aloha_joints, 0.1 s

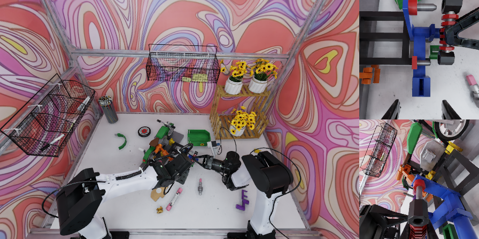R joints 14 113 29 78 -56 57, 331 -80 98, 34 94 -6, 41 -21 -89, 15. L joints -56 95 61 -22 -17 -23, 273 -7 92, 55 -28 -79, -47 -88 -1, 46. Camera -90 15 818, 70 -1 -72, 0 -100 2
[-0.983, 1.659, 1.063, -0.376, -0.300, -0.393, 0.49, 0.241, 1.977, 0.506, 1.356, -0.978, 0.999, 0.17]

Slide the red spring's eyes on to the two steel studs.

[-0.975, 1.719, 1.084, -0.334, -0.291, -0.379, 0.51, 0.241, 1.977, 0.506, 1.356, -0.978, 0.999, 0.00]
